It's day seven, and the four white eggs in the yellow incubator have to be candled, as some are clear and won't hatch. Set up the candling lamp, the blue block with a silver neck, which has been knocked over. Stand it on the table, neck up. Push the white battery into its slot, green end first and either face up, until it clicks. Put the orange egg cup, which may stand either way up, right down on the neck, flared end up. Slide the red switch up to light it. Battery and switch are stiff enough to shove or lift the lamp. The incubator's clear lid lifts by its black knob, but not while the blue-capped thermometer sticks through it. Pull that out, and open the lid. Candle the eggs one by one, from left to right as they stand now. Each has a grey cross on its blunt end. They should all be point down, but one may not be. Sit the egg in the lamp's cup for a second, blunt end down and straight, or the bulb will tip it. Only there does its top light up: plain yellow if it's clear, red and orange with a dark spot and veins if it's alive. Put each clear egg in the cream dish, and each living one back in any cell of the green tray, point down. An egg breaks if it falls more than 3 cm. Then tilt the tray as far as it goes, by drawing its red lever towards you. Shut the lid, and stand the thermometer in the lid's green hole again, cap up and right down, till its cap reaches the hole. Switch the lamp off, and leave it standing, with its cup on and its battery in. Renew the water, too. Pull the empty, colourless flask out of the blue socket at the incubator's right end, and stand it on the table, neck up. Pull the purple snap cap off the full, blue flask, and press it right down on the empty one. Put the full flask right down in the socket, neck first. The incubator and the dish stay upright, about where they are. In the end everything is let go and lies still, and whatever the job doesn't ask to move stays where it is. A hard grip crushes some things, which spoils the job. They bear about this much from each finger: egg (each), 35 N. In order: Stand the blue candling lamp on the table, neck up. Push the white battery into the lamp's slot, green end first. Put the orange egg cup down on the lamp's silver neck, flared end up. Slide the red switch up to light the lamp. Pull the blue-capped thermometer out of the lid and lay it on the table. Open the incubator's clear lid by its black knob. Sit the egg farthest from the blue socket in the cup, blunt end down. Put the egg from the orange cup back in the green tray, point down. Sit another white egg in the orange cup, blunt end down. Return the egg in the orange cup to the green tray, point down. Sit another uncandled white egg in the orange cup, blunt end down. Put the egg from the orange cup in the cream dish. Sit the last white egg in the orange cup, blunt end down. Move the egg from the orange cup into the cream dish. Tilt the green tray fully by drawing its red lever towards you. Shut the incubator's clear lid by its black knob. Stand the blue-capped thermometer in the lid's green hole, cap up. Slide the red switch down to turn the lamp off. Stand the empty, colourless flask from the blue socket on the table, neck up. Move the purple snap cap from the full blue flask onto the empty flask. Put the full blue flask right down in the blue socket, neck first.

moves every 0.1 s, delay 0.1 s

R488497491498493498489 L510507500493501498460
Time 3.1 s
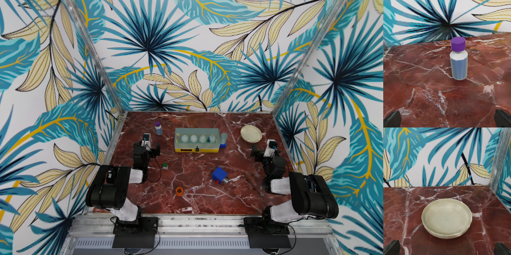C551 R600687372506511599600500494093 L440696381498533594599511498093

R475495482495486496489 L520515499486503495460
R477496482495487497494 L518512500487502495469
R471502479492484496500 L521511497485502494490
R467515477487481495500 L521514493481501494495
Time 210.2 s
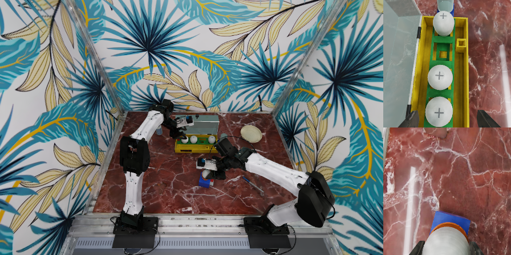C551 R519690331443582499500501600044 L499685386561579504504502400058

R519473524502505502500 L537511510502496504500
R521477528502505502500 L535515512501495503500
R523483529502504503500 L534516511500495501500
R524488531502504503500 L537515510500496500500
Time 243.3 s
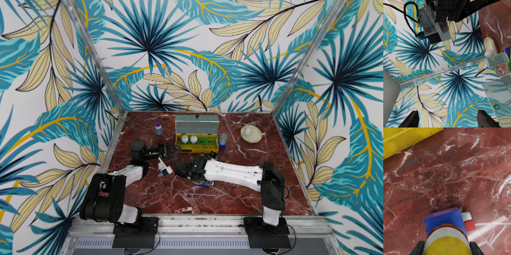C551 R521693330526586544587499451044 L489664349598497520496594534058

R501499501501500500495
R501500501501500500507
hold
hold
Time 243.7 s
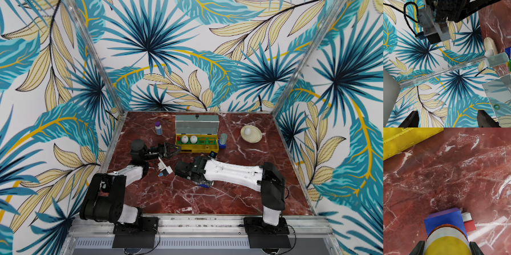C551 R521693330526586544587499451044 L489664349598497520496594534058

hold
hold
R501488501 L500502505494495497500
R502476502 L499504510489490494500
R512470511500496501500 L498506514485487492500
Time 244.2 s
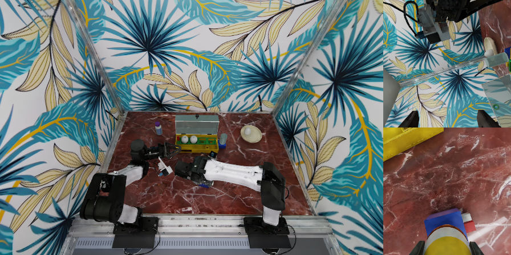C551 R521692330526586544587499451044 L488665351597496523497595530058

R522468520500493501500 L497506515483485491500
R524474519500493500500 L497502513487487492500
R527484522500490499500 L498500511489488492500
R526495524500486498500 L498501511489488492500
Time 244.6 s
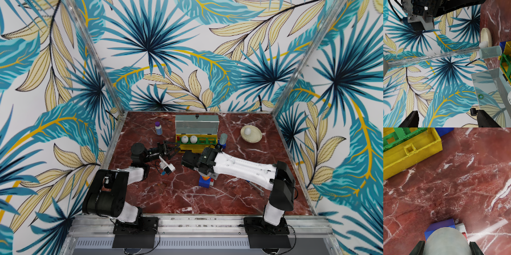C551 R528683337523586546588502453044 L487667355593494536500599516058

R528501527499484499500 L498503511488488492500
R517498522500487501500 L498502508491491494500
R512495524501486503500 L498503508490491494500
R512497525500484503500 L498503508490490494500
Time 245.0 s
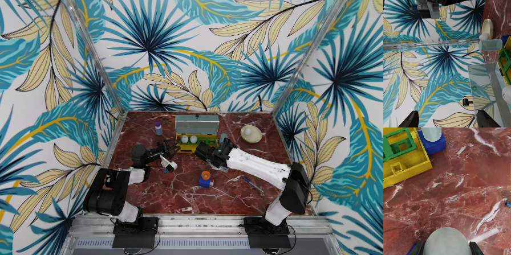C551 R539684344522585547592498461044 L486667359589493545504600506058

R519500529500483503500 L498505509488489493500
R513499523500486504500 L498504507491491494500
R509498523500484505500 L497504508490490494500
R508498525500482505500 L497505509489489493500
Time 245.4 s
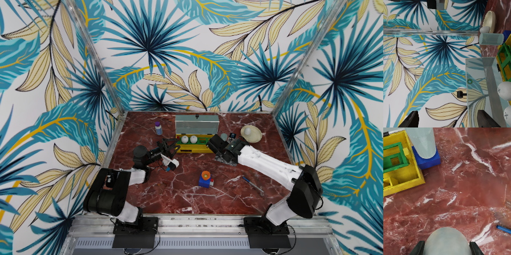C551 R549685351519586548595496469044 L485668362584493554509600498058

R513500530500481505500 L498506509487489493500
R509497524501485505500 L498506506490491494500
R506497524502483505500 L497506507489490494500
R506497527502481506500 L496505508489490493500
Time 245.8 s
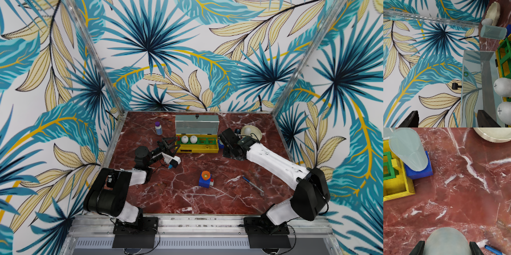C551 R557687358515587547597495478044 L485670364579495562515598489058

R513498532502480506500 L497505509487489493500
R508496526503484506500 L497504506491491494500
R505495526504482506500 L497503507490490494500
R505496528504480506500 L496501507491490493500
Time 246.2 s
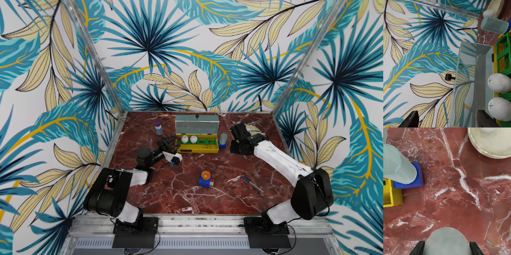C551 R566688365510588547599495488044 L484672367573499569521596480058

R512497534504479506500 L496501509489489492500
R508497529504483505500 L497498506493491494500
R504499530504481505500 L497496507492490494500
R504499533504480505500 L496494508492490493500
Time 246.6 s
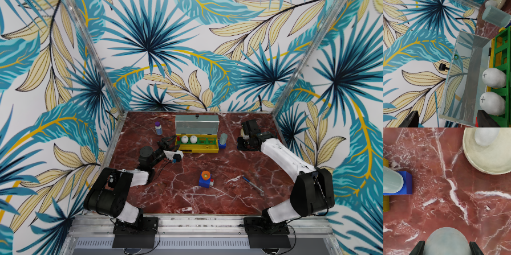C551 R575690371505588546600495498044 L483676370566504575527592471058

R511498540505479506500 L496493510492489492500
R507493536507483505500 L497491508495491493500
R506491537508481505500 L497492509494490493500
R507491538508480505500 L497492509493490492500
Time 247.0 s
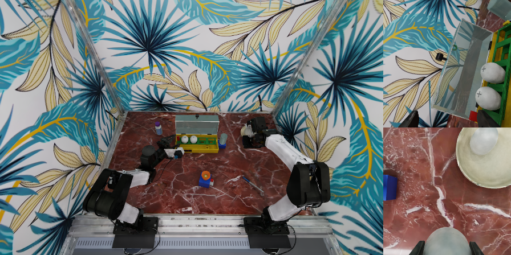C551 R583693377500590544600496508044 L482677372559509580534587465058

R513493544507478506500 L497491511492489492500
R509493537507483505500 L498489508495491493500
R508494535507481505500 L497490508495491493500
R509495534507480505500 L497491509494490492500
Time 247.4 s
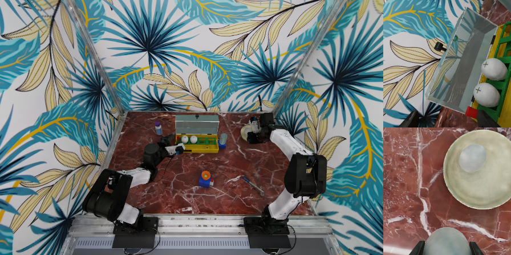C551 R591694385495590544598497519044 L481678375552515584541582460058

R514496540507478506500 L497491511493489492500
R510496531506483505500 L499489508495491493500
R510498529505482505500 L498491508495490493500
R509500529505480505500 L497492508493490492500
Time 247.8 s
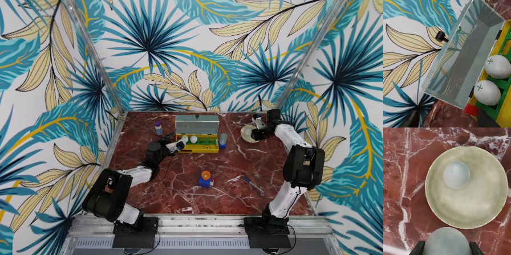C551 R600696393489589543595497530044 L480680378545521587549576457058

R514502536505478505500 L497491510492489492500
R510502527505483505500 L498489508495491493500
R505510520505485505500 L497492509493489492500
R498517516505486506500 L497495511490487491500
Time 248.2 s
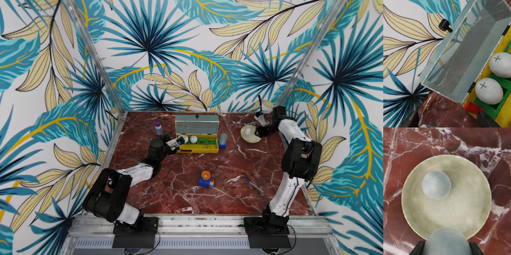C551 R608700400485590542591497540044 L479681381538527588556569455058

R494523517505487506500 L496495515487484489500
R492526517506490506500 L495498517485482488500
R492524516507493506500 L494505516483481488500
R491524514508494506500 L494512515481481489500
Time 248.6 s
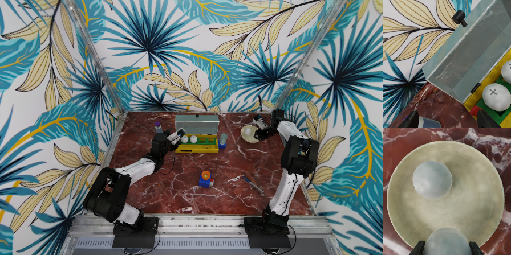C551 R608709401481590539589498546044 L478679387527536589570557456058

R491517513507494506500 L494514514480481489500
R491510512507495506500 L494512514480481489500
R491502511506495506500 L492512513480481489500
R491500509505495506500 L491512513480480489500
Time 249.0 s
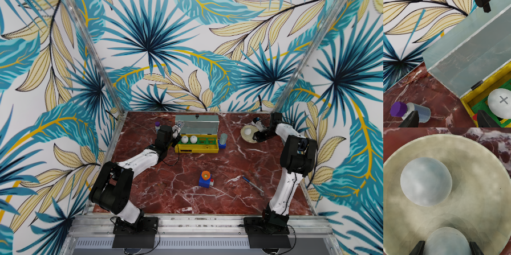C551 R608713403481589540588497547044 L477681393516551585582541460058

R491500508505495506500 L491513512480480489500
R491500508505496506500 L492514511480481490500
R492500507504496506500 L491514510480481490500
R493500505503497505500 L490515510480480490500
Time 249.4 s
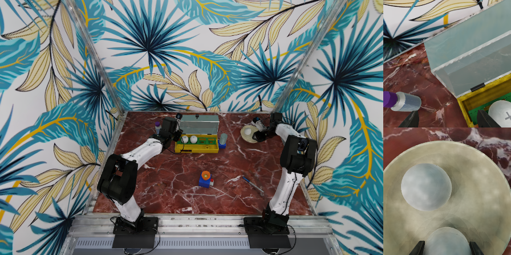C551 R607713404478588543587498549044 L476684398509565576592525468058

R494500502501498503500 L489514510480480490500
R496500501 L489514510480480490500
R498500500 L490514508480480490500
L491515507479481490500
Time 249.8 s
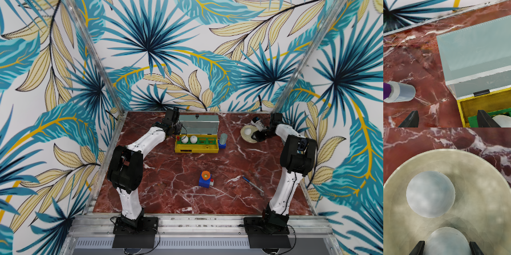C551 R606713405475586543586500550044 L474686404502577564598511483058

L494521501480484491500
L495526496482486492500
L496524491487490495500
L500520490492494497500
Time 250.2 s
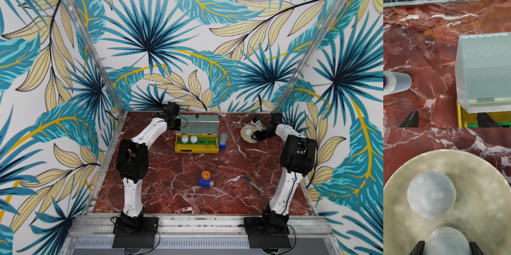C551 R606713405475586543586500550044 L472692405500587550600502497058

L503514492496498498500
L504511495
L504512495
L504510496
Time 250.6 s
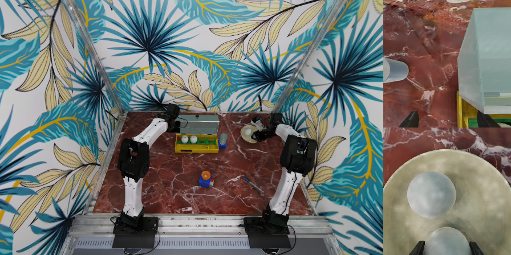C551 R606713405475586543586500550044 L471696403500589546600501499058

L504509498
L504509498
L505508498
L505504499503500499500
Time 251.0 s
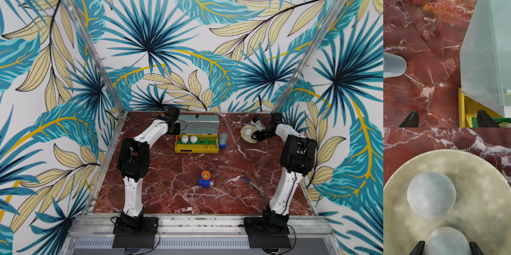C551 R606713405475587543586500550044 L471699402499590544600501500058

L505500501503500499500
L504496502504500499500
L504495503504500499500
L504496502503500499500
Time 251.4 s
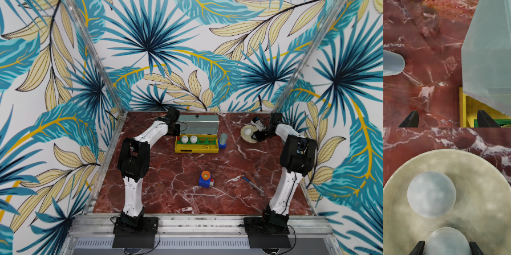C551 R606713405475587543586500550044 L471701402499589545600501500058

L503495501503500499500
L503495501
L503495500
L503493501
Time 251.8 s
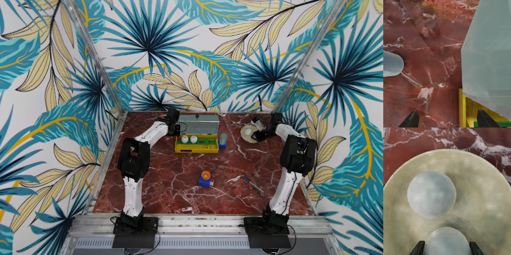C551 R606713405475587543586500550044 L471701402500589545600500500058

L502493501
L500494500
L499496500
L499498500
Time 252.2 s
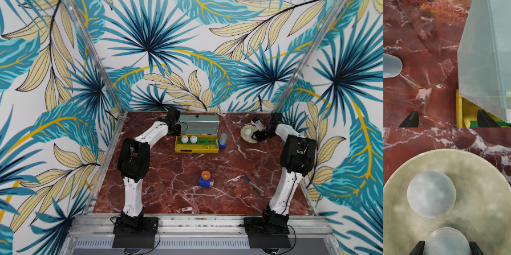C551 R606713405475587543586500550044 L472699402500588547600500500058

hold
L498502500
L499502500
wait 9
R500500500500500500515 L500502495
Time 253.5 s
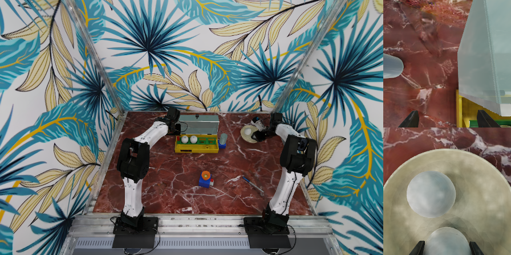C551 R606713405475587543586500550044 L472699402500588547600500500058

R500500500500500500515 L501503490
R499490500501500501510 L501504487
R498479500 L502498488
R498470500 L503497487
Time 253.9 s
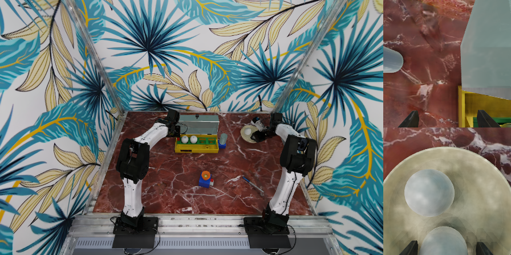C551 R606713404476587542587500550058 L471701400499588547600500501058

R498461501 L503499485
R497466500 L503501487
R497465498 L503503486
R496466498 L503504486497502500500
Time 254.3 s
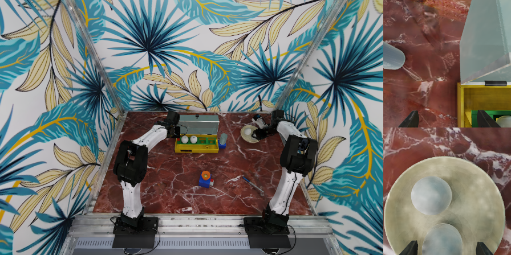C551 R606707405475588542587500550058 L471700398500587550600500502058

R497466499 L503505485497502500500
R497468499 L503505485496502501500
R497473499 L503507483495502501500
R497478498 L503508482495502501500
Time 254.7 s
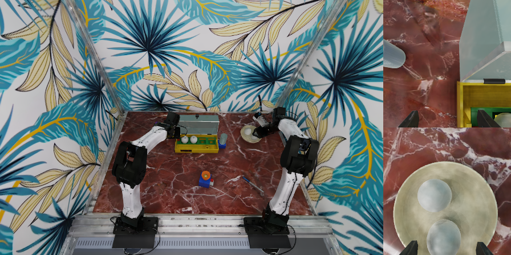C551 R606703405475588541587501550058 L471699397500586551600499502058

R497481499 L502509482495502501500
R497481500503499501500 L503510480495503501500
R497481501504499500500 L503511480495503501500
R497481501504499500500 L503512480494503501500
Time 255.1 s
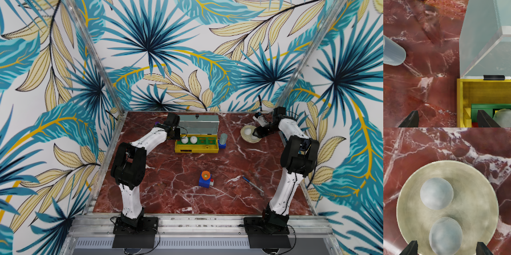C551 R606703404475588540587501550058 L471699395500586552600499502058

R498483501504499500500 L503512481494502501500
R499488501 L502512483494502501500
R499496501 L502511484494502501500
R498501500 L503511486494502501500
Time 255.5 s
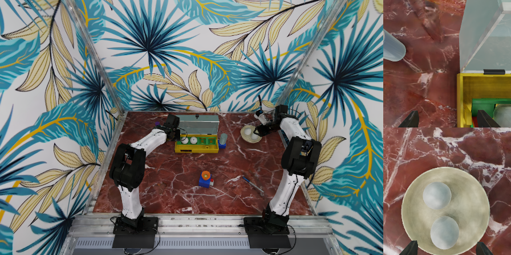C551 R606698405476587544587499550058 L471700394500586552600499502058

R498503500 L503511487494502501500
R498502500 L503510487494502501500
R499503500 L502511487494503501500
R499503500 L502510488494502501500
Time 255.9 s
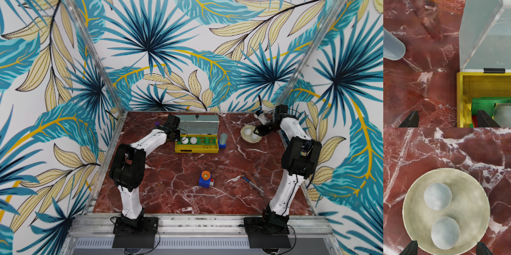C551 R606698405475586544586499550058 L472700393500586551600499502058

R500503500 L501508490495502500500
R500503500 L501506493496502500500
R500503500 L500506493497501500500
R500503500 L500506493497501500500
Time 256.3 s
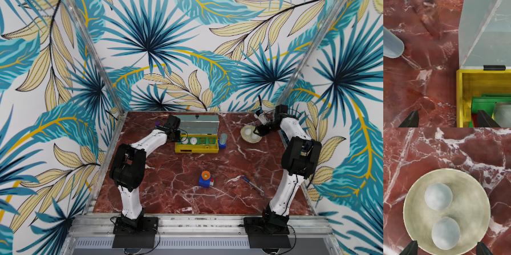C551 R606698405475586544586499551058 L472701393500586551600500502058

R500503500 L500505493497501500500
R500503500 L500505493496501501500
R500502500 L500506493496501501500
R500502500 L500506494496501501500
R500502500 L500506494496501501500
R501502500 L500505494496501501500
R501502500 L500505494496501501500
R500502500 L500505494496501501500
R500502500 L500506494496501501500
R500502500 L500505494496501501500
R500502500 L500505494497501501500
L500505494496501501500
L500505494496501501500
R501502500 L500505494496501501500
L500505494496501501500
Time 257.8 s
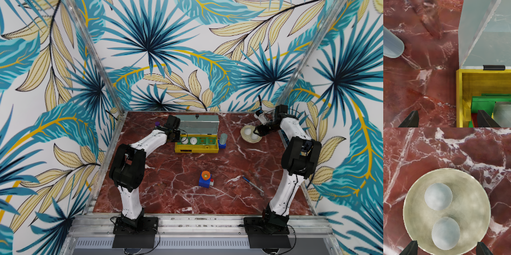C551 R606698405475586544586500551058 L472701393500586551600499502058

L500505494496501501500
L500505494496501501500
L500505494496501501500
L500505494496501501500
R495494487496499498495 L500500500497501501495
R491488473492497496495 L499494506497501501495
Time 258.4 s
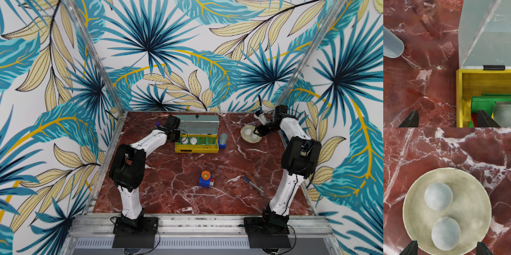C551 R606698404475587543586500551057 L472701392500586551600499502057

R488483461489495493494 L499489512497500501494
R491481467492496493494 L498491515499500501494
R490477463493495492494 L502484519503499501494
R491480457491496491494 L506474522506499501494
